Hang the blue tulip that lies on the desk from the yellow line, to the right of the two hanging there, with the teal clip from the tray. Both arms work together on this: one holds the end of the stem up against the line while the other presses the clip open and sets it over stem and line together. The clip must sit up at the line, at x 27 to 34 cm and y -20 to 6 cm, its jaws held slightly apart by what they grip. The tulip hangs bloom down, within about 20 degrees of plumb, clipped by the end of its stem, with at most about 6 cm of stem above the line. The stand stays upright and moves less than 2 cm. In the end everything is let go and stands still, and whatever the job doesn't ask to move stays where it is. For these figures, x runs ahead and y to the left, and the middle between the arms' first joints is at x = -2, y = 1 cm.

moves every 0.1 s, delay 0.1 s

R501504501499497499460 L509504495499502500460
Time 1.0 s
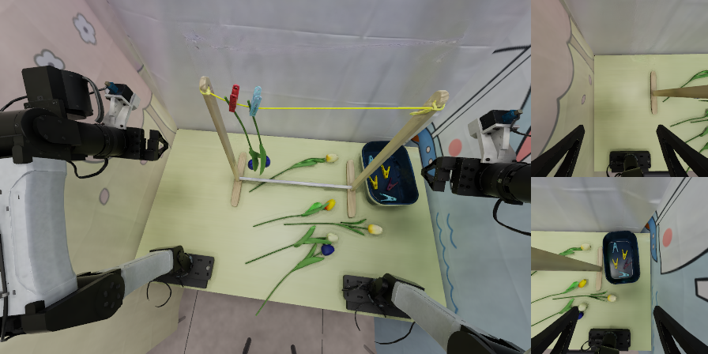C568 R595606292505588547599501488095 L422607317506587548599502485095

R501508503498493498460 L519508490497503500460
R502513504497489497465 L528513482496505500460
R502517505496485496486 L532513476496505500460
R502519506495484496493 L531514473496504500469
R502519506496483496500 L529515471496504500488
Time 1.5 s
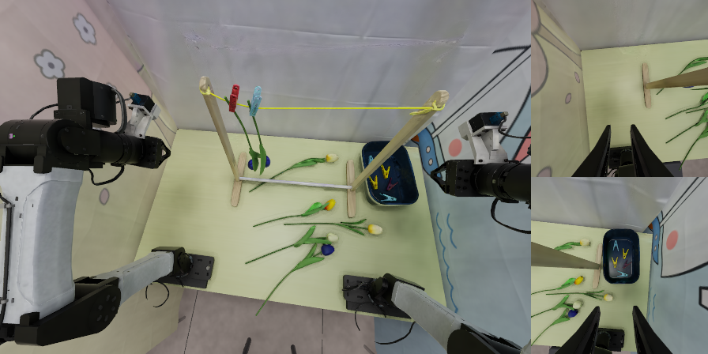C568 R595610293503589545600497498042 L432612311510590543597501476022

R502519506496482496500 L526517470495503501500
R502519506496482496500 L524518469495503501500
R503519506497481497500 L523519469495504502500
R504520506497481497500 L523521470495504502500
R504521505496481497500 L523521471495504503500
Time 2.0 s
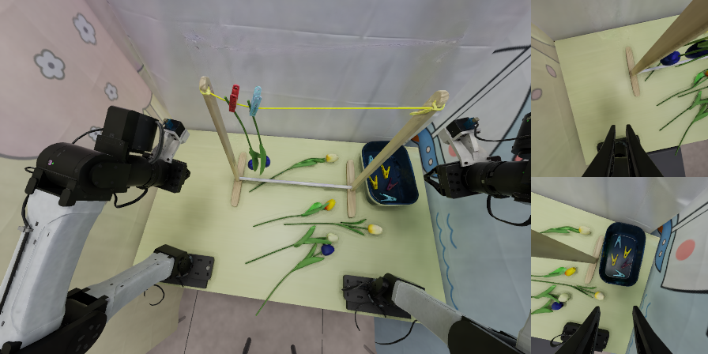C568 R597617295500592540598493518042 L445620299514592536594500465016

R504521505496481497500 L524522473496505503500
R505523505496481497500 L524522476497505503500
R506524503496481498500 L525522478497505503500
R507525503497481498500 L526520480498505503500
R507526503497481498500 L528520481499505503500
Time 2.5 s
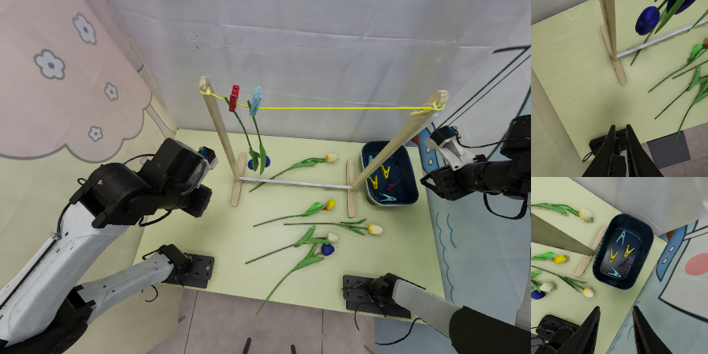C568 R601625296496594535592490538042 L457629287514595526587501451016

R507526502497481498500 L529521482499505503500
R507526502496481498500 L529522482499505503500
R506526502496481499500 L529521482499505503500
R505526502496481499500 L529521481500505503500
R503525501496481499500 L528521479501505502500
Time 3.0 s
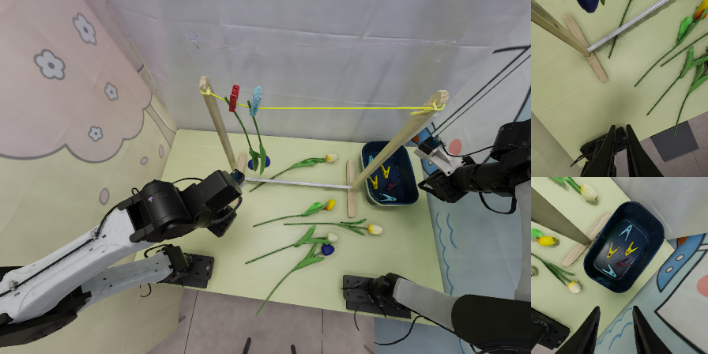C568 R605635297494595529582488557042 L469638277514597521579502439016

R501524500497481499500 L527522478502504502500
R500524500497481499500 L527521477502504502500
R499523500496481499500 L527521477503503501500
R497523501496481499500 L526522477504503501500
R497523500495481499500 L524522477505503500500
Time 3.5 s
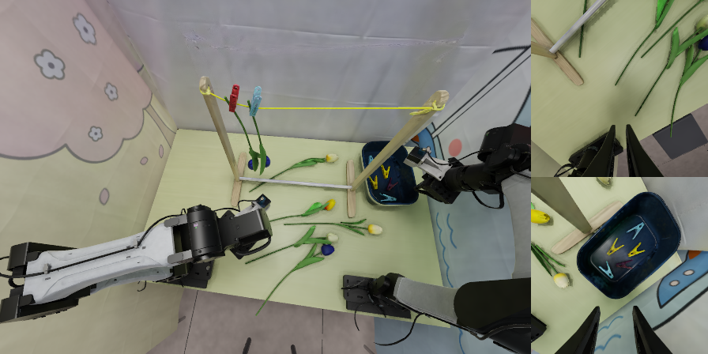C568 R607643299492596525567487573042 L481647265514597519570504429016

R495523499495482498500 L525521477506502499500
R494522499494482498500 L525522477507501497500
R492522498494482497500 L526522477508500496500
R492522498494481497500 L527521477509498493500
R492522497494482497500 L529520478510497491500
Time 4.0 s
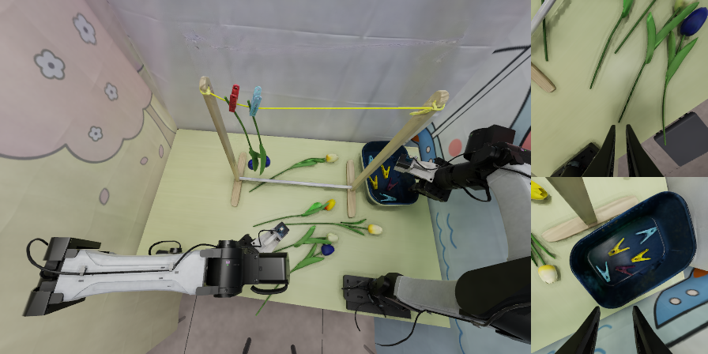C568 R606650301491597521550486585042 L491656253517596523564507423016

R493522498493482497500 L530520479510497489500
R492521497493483497500 L529518480510496488500
R492520496493484498500 L526516482509495487500
R493518494493486498500 L522512484508495487500
R494515494494488499500 L518509488507494488500
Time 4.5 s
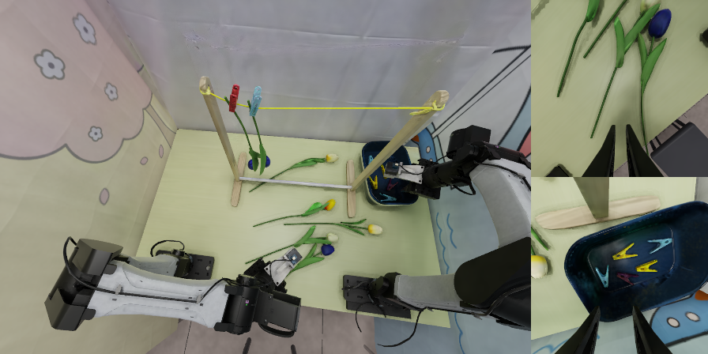C568 R605657303492598516532487594042 L501664241528591530563506422016

R494513493494490499500 L515507492506495490500
R495512493494491500500 L511506495505495492500
R494511492494493500500 L507506496505496494500
R495511492494494500500 L505505497505497495500
R494510491494494500500 L504505497505497496500
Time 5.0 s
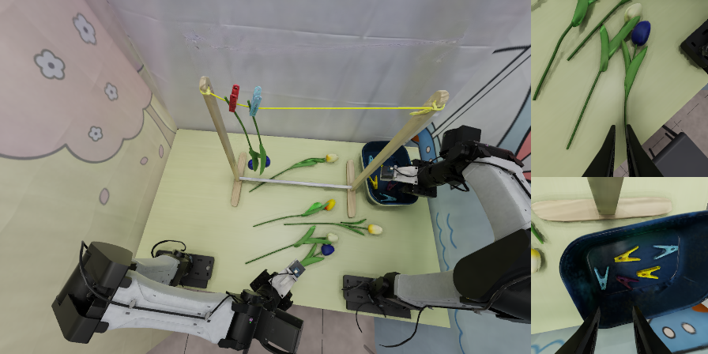C568 R604659304493599514522488597042 L506666235538586534565501424016

R495510491494495501500 L502505498504498497500
R495510491494495501500 L502506498504498497500
R494510490494495501500 L501506499504498497500
R494509490494496501500 L500505501504498498500
R495508490494497501500 L499503503504498499500
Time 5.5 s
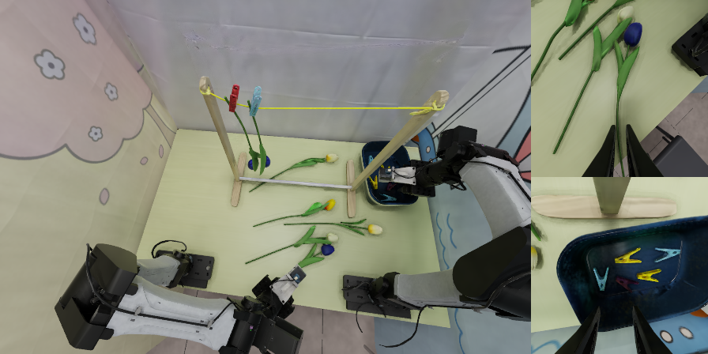C568 R604660304494599513517488598042 L508668232542584534566498425016

R495507490494498501500 L498502504504498500500
R496507490494498501500 L497502504504498501500
R495507490494499502500 L497503504504499501500
R496506490494499502500 L497503504504499501500
R496504491495499502500 L497502504503499501500
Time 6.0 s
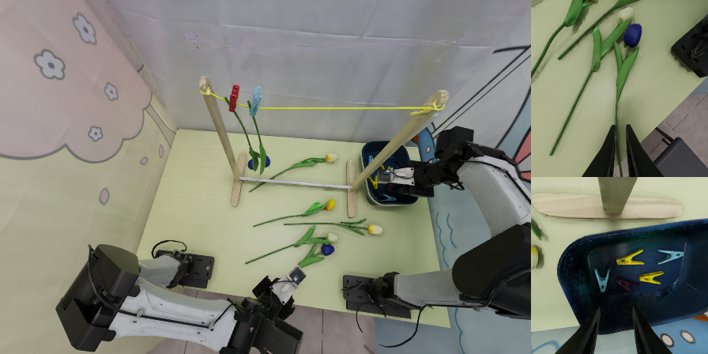C568 R603662303494599511516490598042 L508668232542583536566498425016

R497502494497499501500 L497501503
R498500497 L497501502
L497501502
L498501501
L498501501
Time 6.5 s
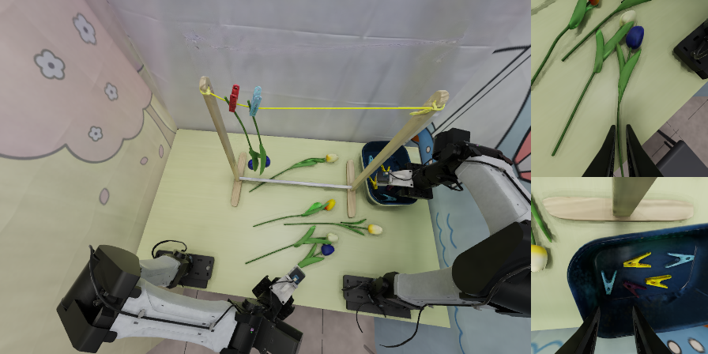C568 R602662302492599508515494599042 L508668233542583538567500426016

hold
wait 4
R499504500499500500500 L500503500
R498508499497500501500 L501506501
R496516497494500502500 L502511502500499500500
R495521496492500503500 L504513502
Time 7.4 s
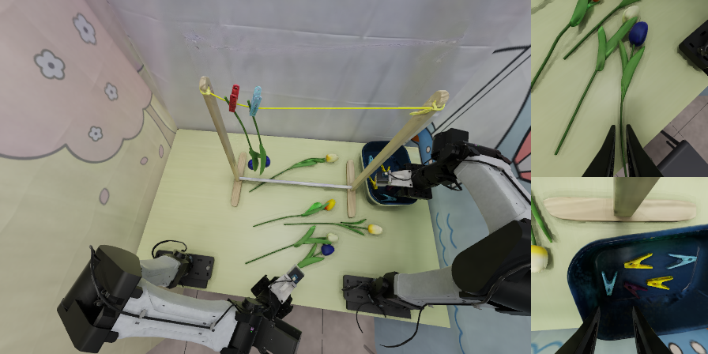C568 R602664301492599506514495599042 L507670234540583539567502426016

R496518496494500502500 L505510501
R496515496495500502500 L505508500499499497500
R497512497496501501500 L507506500499499497500
R497513498496501502500 L506506500499499497500
R497513498496501502500 L506506500499499497500
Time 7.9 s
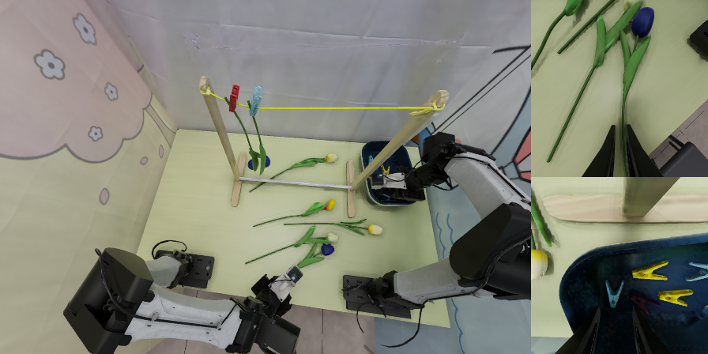C568 R600670300489599498513504599042 L506674234539583539567503426016

R498511499496501501500 L505504500499499497500
R498509499497501501500 L506503500499499497500
R498509500497501501500 L506504500
R499509500497501501500 L505504500
R499507500 L505503501
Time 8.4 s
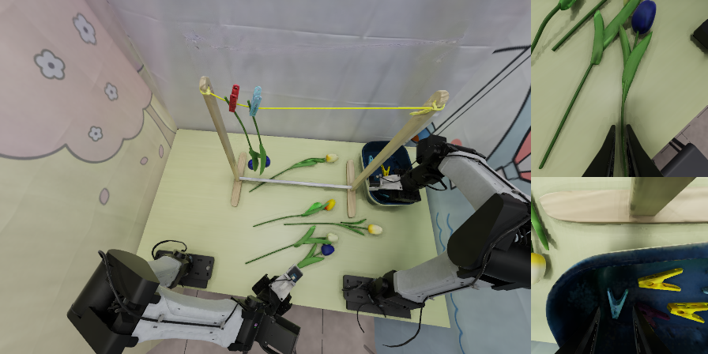C568 R600674299487599492512509599042 L507677234539583539567503426016

R500503501 L505501501
R500500503 L505499500
R500500502 L504499501
R500499503 L504499501
R500500502 L503499501
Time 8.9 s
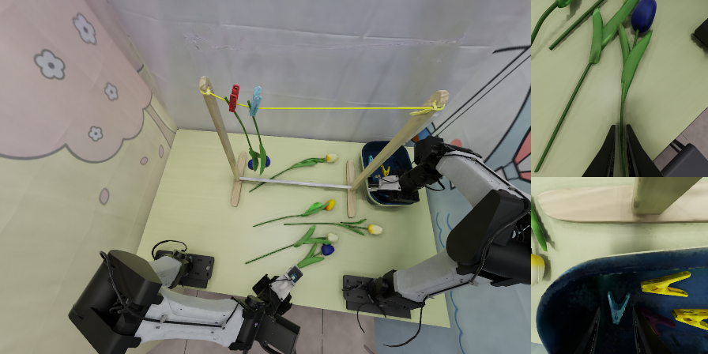C568 R599675299486599491512511599042 L507677234540583539567502426016

R501500502 L503500501
R501500502 L502500501
R501499502
R501499502
R501499502
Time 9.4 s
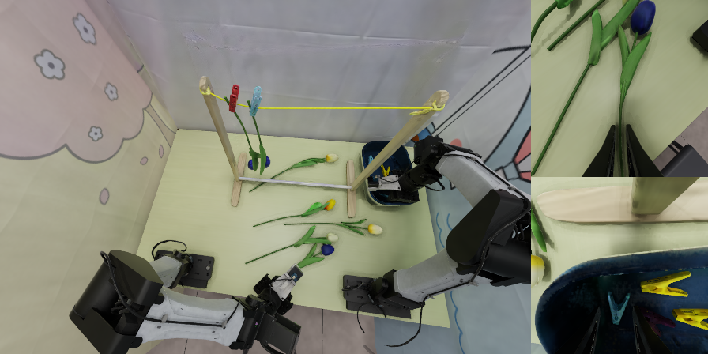C568 R599675299486599491513511599042 L508677234541583539568501426016

hold
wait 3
R499503500
R499506499498500501500
R499508499
R498509498497499501500
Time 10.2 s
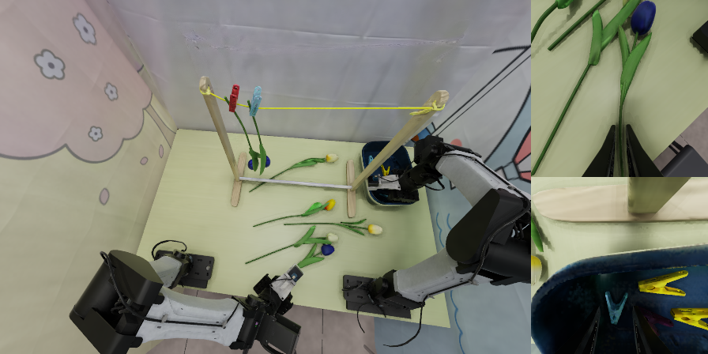C568 R599676299486599490513511598042 L508677234541583539568501426016

R498508498497499501500
R498508499497499501500
R497508498497499501500
R497508498497499501500
R497505498
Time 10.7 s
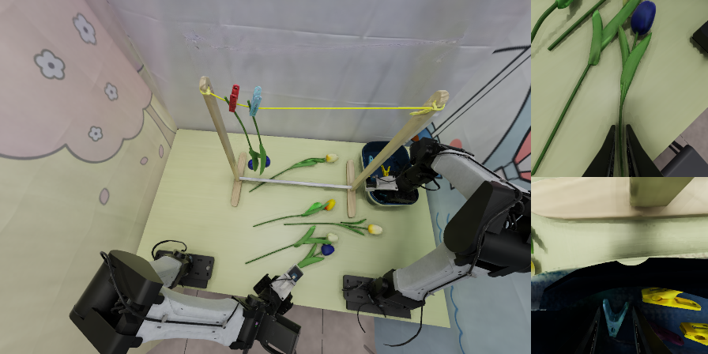C568 R599680299485598487513515598042 L508677234541583539568501426016

R500500500500500500500
hold
hold
hold
R500500500500500500460 L500502500
R500500500500500500460 L500504501
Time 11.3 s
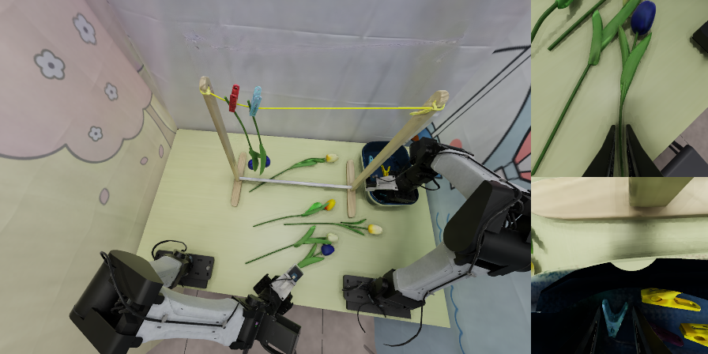C568 R599680299485598487513515598032 L508677234541583539568501426016

R500500500500500500479 L500506501
R499500499500500500485 L500507501
R499500499499500500485 L499509500
R499500499499500500485 L498510500
L497511501
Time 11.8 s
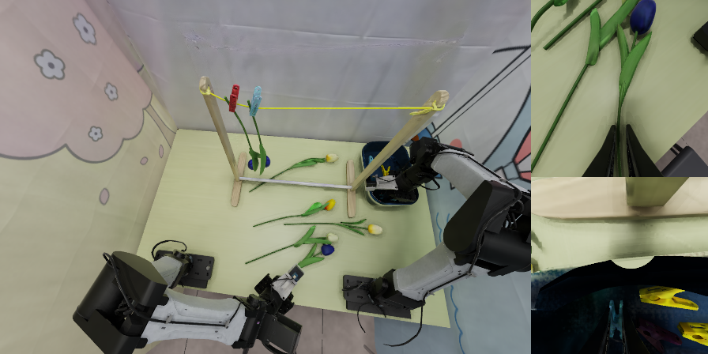C568 R599680300485598487513515598016 L509679234541583539568500427016

L496511501
L496510501
L496511501
L497508501
L496507501
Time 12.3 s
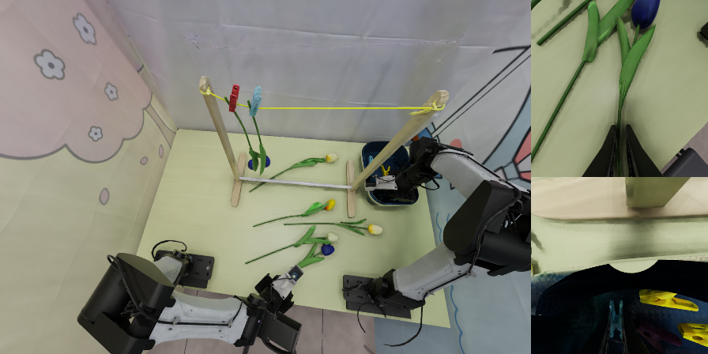C568 R599680300485598487513515598016 L509681234542582539568500427016

L495507500
L494507501
L494507501
L494507501
L493507500
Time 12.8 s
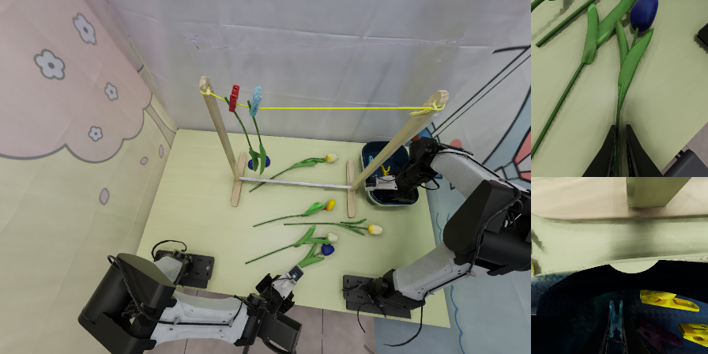C568 R599680299485598487513515598016 L509681234543581539568499427016

L500500500500500500500
hold
hold
hold
L500501500500500500485
L500502500500500500485
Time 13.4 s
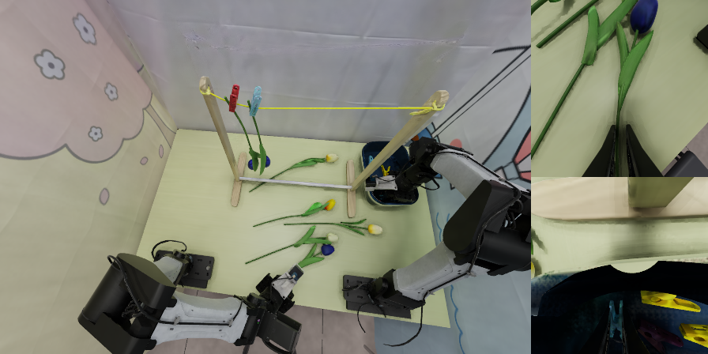C568 R599680299485598486513516598016 L510681234543581540568499427010

R502492502
R504484503
R507469504 L500490500500501501500
R510458502 L501479501
R509451497 L505472506505505505498
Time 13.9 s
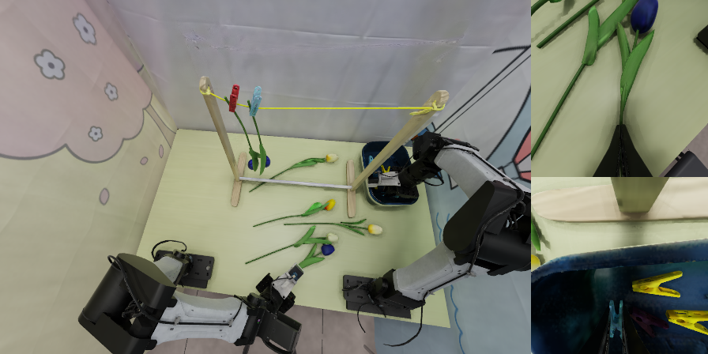C568 R600674302486598487513514598016 L509681234543581540569500427004

R508449491499500502490 L509465510508510507498
R505459487 L512468509508511506498
R502457483501501503490 L511469511509513507498
R499453481504501504490 L510471513510514509498
R498458484505501503490 L510473511509512507498
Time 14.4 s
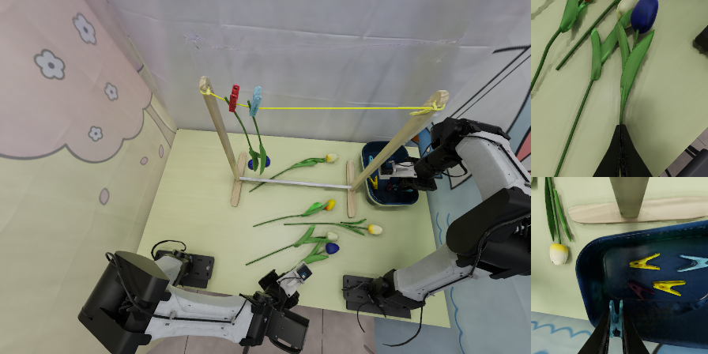C568 R603660302485598486514516598016 L511675238537582543561513422004

R496455483508502505490 L511473512510513508498
R493455481510502506490 L510474514511515510498
R493462483509502506490 L510476514510513508498
R490460481511503507490 L510477516511514509498
R486460480513504508490 L509478517512515511498
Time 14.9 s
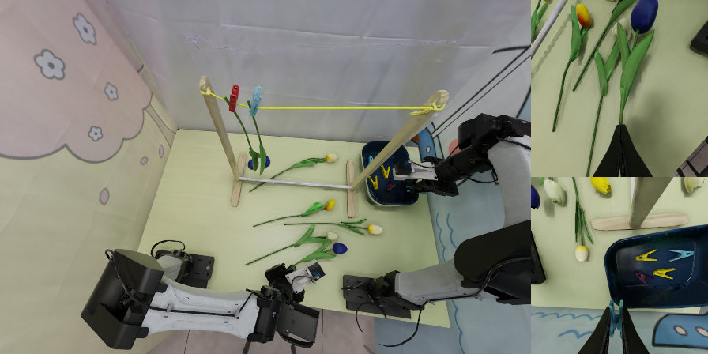C568 R603646296481598494518509598016 L514669243534582546548527416004

R487467482512503508490 L509479514511513509498
R481465484514504508490 L510478517512514511498
R476466486514504510490 L509477519513515513498
R470464492515506511490 L510474523513517515498
R467461496517508512490 L510472525514518516498
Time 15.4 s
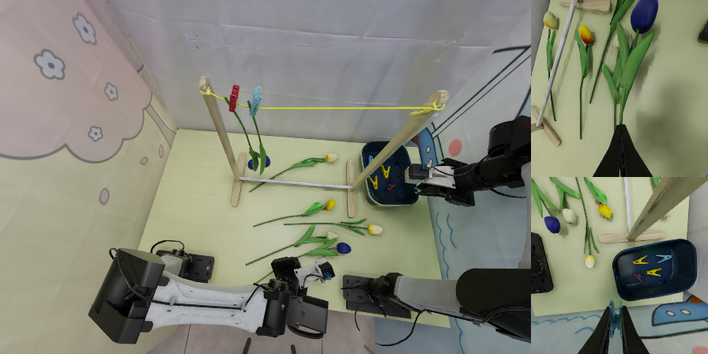C568 R599633290475596510523496597016 L516665249529581550529542414004

R474471499513506510490 L507477518511514512498
R473471503512507511490 L506478517511514512498
R470470507511506512490 L505478518510514513498
R473472508511506511490 L506479517509512511498
R470465508513506511490 L507476519509512511498
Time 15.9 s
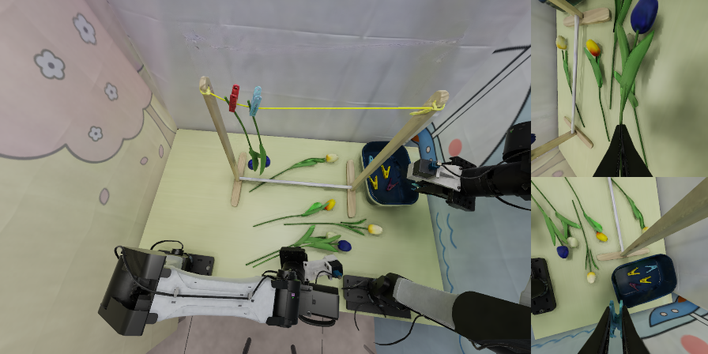C568 R590623290466591524531487594016 L518659256524580555507555417004

R468461507513506512490 L506476519510514513498
R471465508512505511490 L506478517509512511498
R470463507512505513490 L505476519509512512498
R468463506511505514490 L505475521510513513498
R472466506510504513490 L505477518508512511498
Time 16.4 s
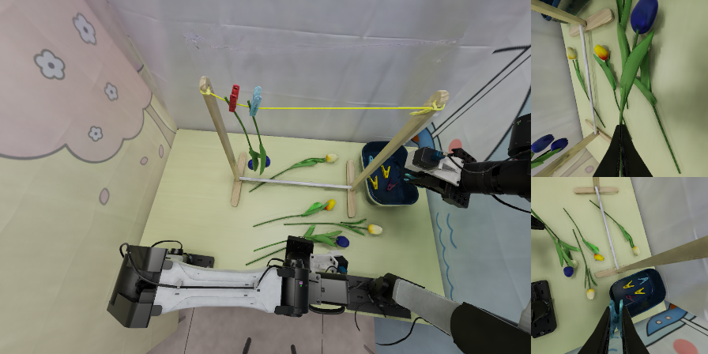C568 R580613292459584534538482591016 L519655263520579559488561422004

R469462505510503514490 L504475520509512512498
R467460504510503515490 L503475521509513514498
R470464503509502513490 L504476518508512512498
R469462501509501515490 L503475520508512513498
R468459501509501516490 L502474521508513515498
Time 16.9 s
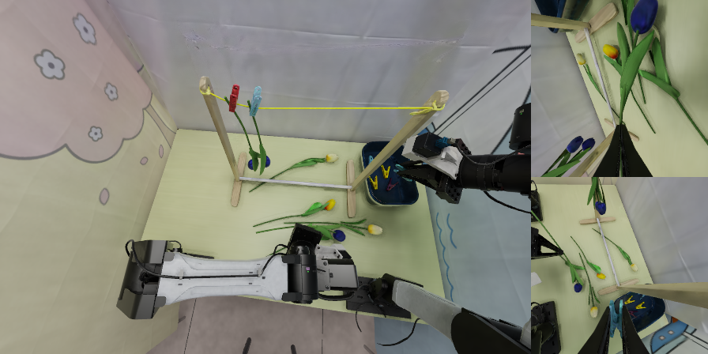C568 R569603293449576539543483589016 L520649270516577562468564430004

R472464500509501514490 L502476519507511513498
R470461498508500516490 L501475520508512514498
R469458497508499517490 L500474521508513516498
R472460499508499515490 L501476518507512513498
R470459498508498516490 L500474520507512514498
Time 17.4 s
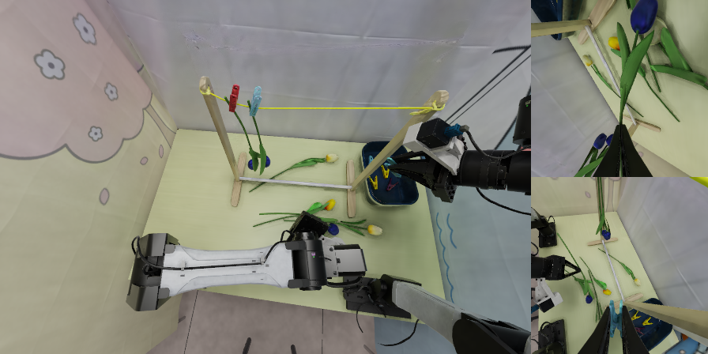C568 R559593292438567541545488588016 L521643277511574566449561440004

R470457497507497517490 L498472521508513516498
R474460497508497515490 L500473518507511513498
R472455497507496517490 L499471520507512515498
R469454497506495519490 L498469522507514518498
R466449498505493521490 L497465525508515520498
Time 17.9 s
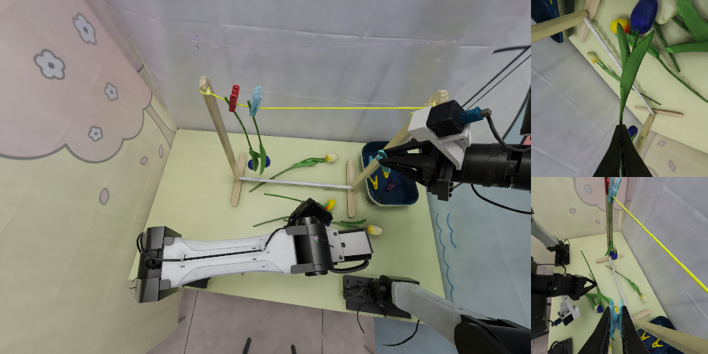C568 R549582291427556540545494589016 L521636285507572569432554451004

R466448500505492522490 L495463527508516521498
R469449506504491522490 L493462527508516523498
R470450510504489522490 L492462526508516523498
R474452522505489521490 L491462525508516524498
R476455530507488520490 L489463524508516525498
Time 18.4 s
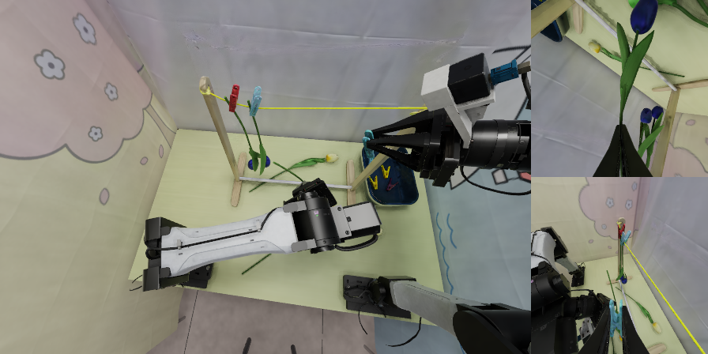C568 R538568293414538533537504593016 L520625295503567574414539468004

R481462532508489517490 L489466521507514523498
R485469527508490514490 L490471517506512520498
R489472519509491511490 L491476513504510516498
R491473512510492510490 L493479510504508513498
R492475508510493508490 L494482508503506510498
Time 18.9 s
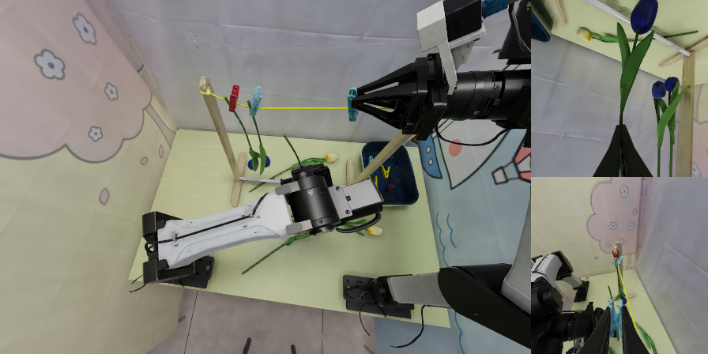C568 R532561306406524525528509596016 L517616303499563578403520483004

R493479506509493507490 L495483507503505508498
R494481506509494506490 L496484506503504506498
R495485506508494505490 L496485506503504506498
R496486505508495505490 L496484505503503505498
R496485505509495505490 L496485505503503505498
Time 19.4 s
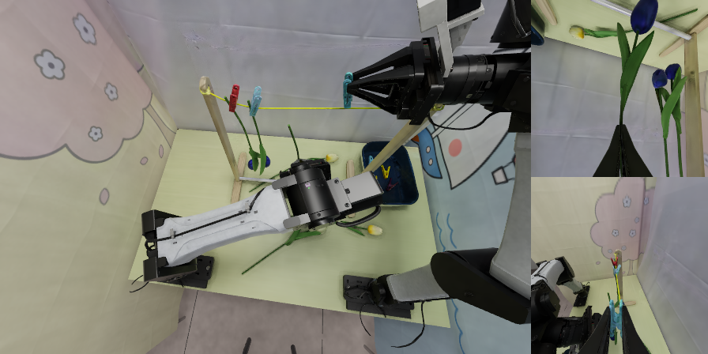C568 R530558310404519521523509597016 L515614305497562579401511488004

R496486503508495505490 L496485505503502504498
R497487502508496504490 L496487504503502502498
R497489501507496503490 L497488503
R498490500507497503490 L498489502
R498489498507497502490 L498490501
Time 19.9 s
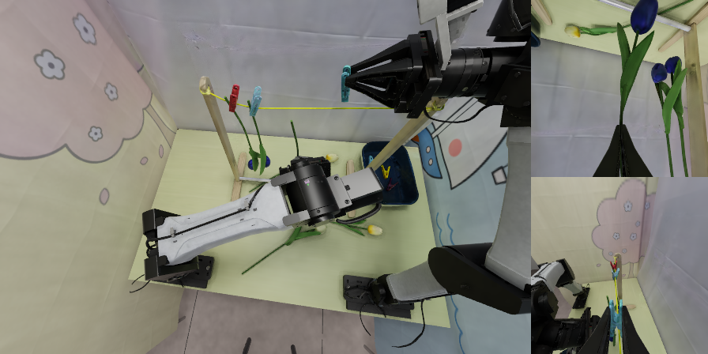C568 R529557312403516519521508598016 L515612306496561579401506490003

R499490497507497502490 L498490501
R499490497507497502490 L498490501
R499492498506498502490 L498491501
R500494499505499501490 L498492500
R500496499503499501490 L498492500
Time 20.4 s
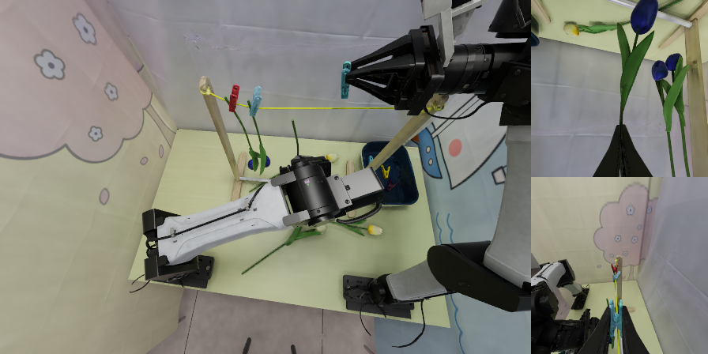C568 R529556312403514518518505598016 L515612306496560580401505491003

R500496496 L498493499
R501497497 L498495499
R501498497 L499497500
R501498497
R501498497
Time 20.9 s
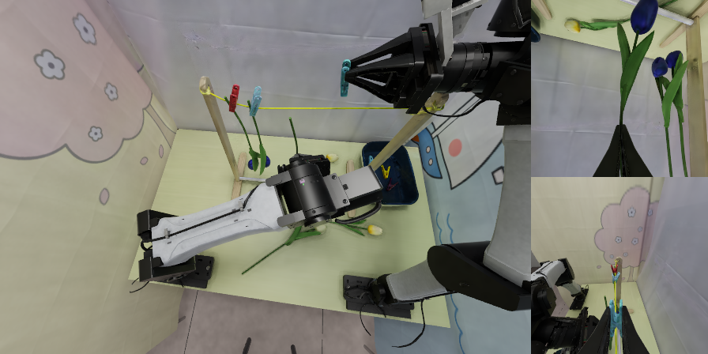C568 R529555312402513517517503598016 L514610306497559581401507491003

R501498497
R501499498
hold
hold
R500502501
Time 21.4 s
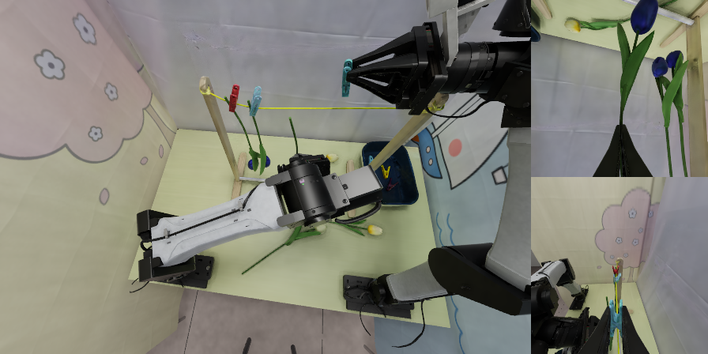C568 R529554311402512517517502598016 L514610306497559581401508491003

R500502501
R500502501
R500502501
R500502501
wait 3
R492501502500499500490 L499501502
R483501502500497500490 L498501504
R470501504501494500490 L495501507
R462502507502492500490 L493501509
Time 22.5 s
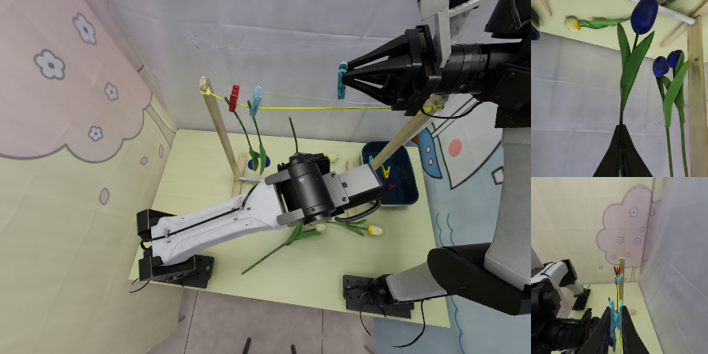C568 R526555310402512514515504599016 L514610307497559581401508491003

R467503512502494500490 L493500507
R471507516501496500490 L495498506
R475508516501498500490 L497498505
R476505514502498500490 L498500504
R478503513503498500490 L499501504
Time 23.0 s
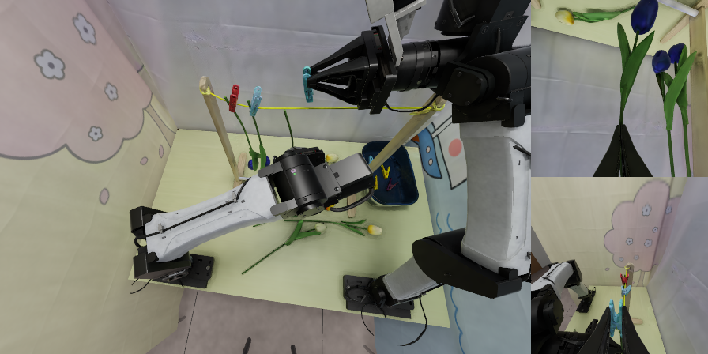C568 R514556310401512504504505600016 L512610311496558581401507490003

R482504514 L499501502
R485507513502500500490 L500501501
R488508511 L500501500
R488509511 L500501500
R490506509 L500501500
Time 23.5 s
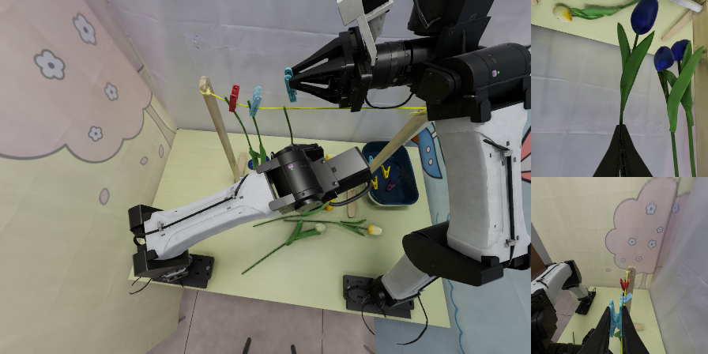C568 R508558312401512500501505600015 L512609313496558582401507490003

R491501505504501501490 L500501501
R493496502505501501490
R496492499506501501490
R498491499506501501490 L501501498
R499491499505501501490 L501502498
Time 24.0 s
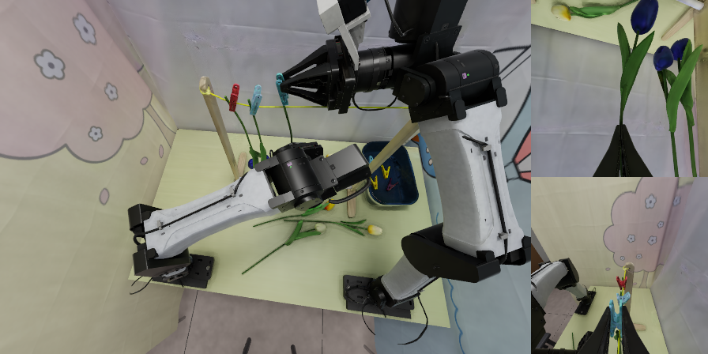C568 R505562314401513500501507600015 L511609314496558581401507490003

R499491499505501501490 L500501498
R499491499505501501490
R499493499505501501490
R499495500503501501490
R500497500
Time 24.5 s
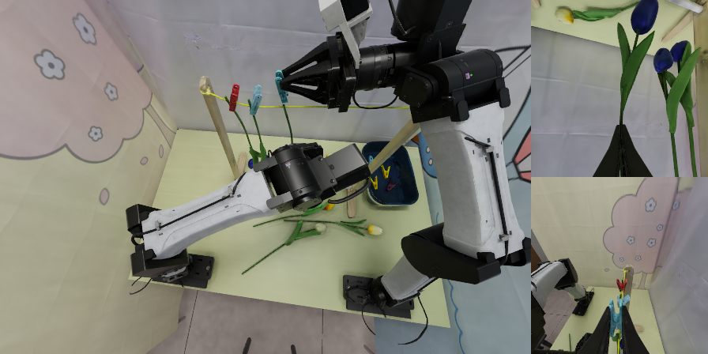C568 R505560314401512501501503600015 L512610313497559581401508491003

hold
R500502500
R500504501
R499504501
R500502501
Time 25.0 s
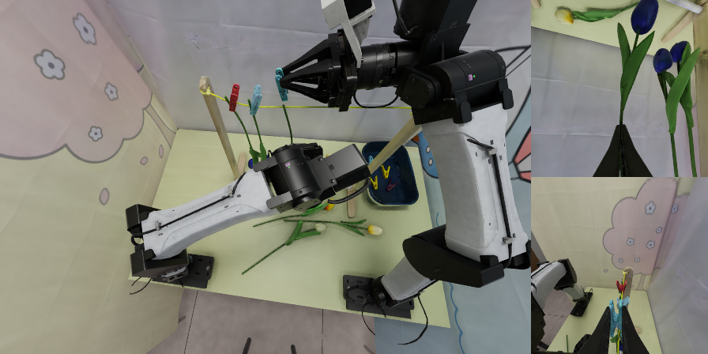C568 R505559314401511502502502600015 L511610313497559581401507491003

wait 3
R501500499
R501501499
R501505500498500499490
R502508501497500499490
R501513502495500498490
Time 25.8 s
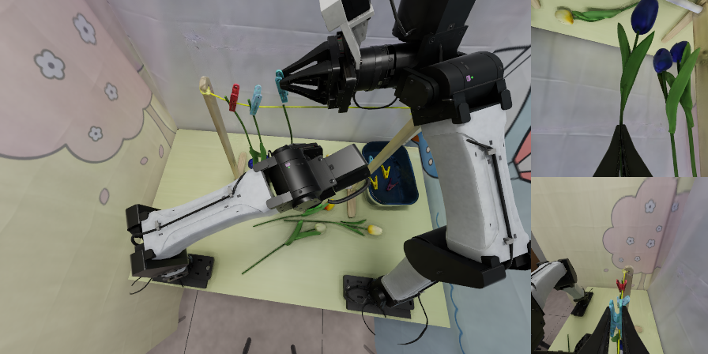C568 R505560314401512502502503600015 L511610313497559581401507491003

R501517503494500498490
R501513502495500498490
R501511502496500499490
R501509501497500499490
R501511502496500499490
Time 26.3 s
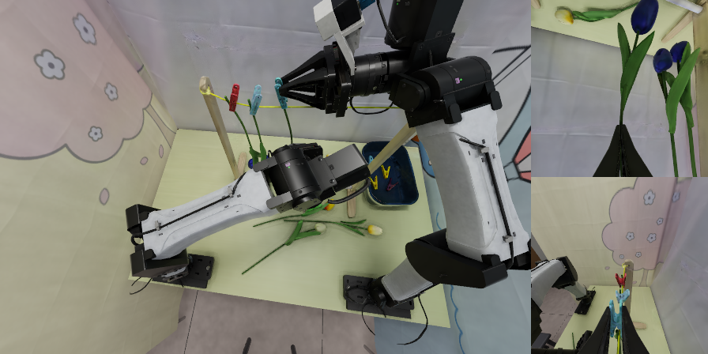C568 R505564315401514501502509600015 L511610313497559581401507491003

R501508502497500499490
R501507502497500499490
R501508502497500499490
R501508502497500499490
R501507502
